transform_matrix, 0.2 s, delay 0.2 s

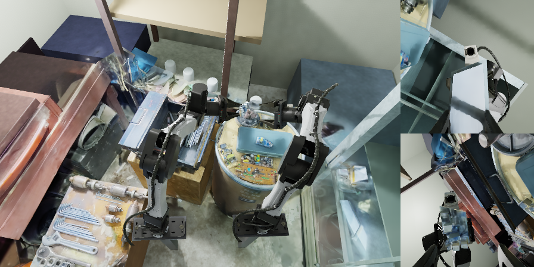R 381 -223 375, 44 79 -43, -62 -8 -78, 61. L 396 -133 379, 1 -99 -11, 50 -9 86, 35. Camera -184 31 1135, 53 0 -85, -3 -100 -1
right matrix: 0.644 -0.624 0.442 0.381 -0.614 -0.077 0.786 -0.223 -0.456 -0.777 -0.433 0.375; gripper: 0.061
left matrix: 0.867 0.499 0.009 0.396 0.065 -0.095 -0.993 -0.133 -0.494 0.862 -0.114 0.379; gripper: 0.035

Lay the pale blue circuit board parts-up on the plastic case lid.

right matrix: 0.655 -0.611 0.444 0.379 -0.596 -0.057 0.801 -0.217 -0.465 -0.789 -0.401 0.386; gripper: 0.060
left matrix: 0.860 0.509 -0.029 0.390 0.025 -0.099 -0.995 -0.134 -0.509 0.855 -0.098 0.374; gripper: 0.030
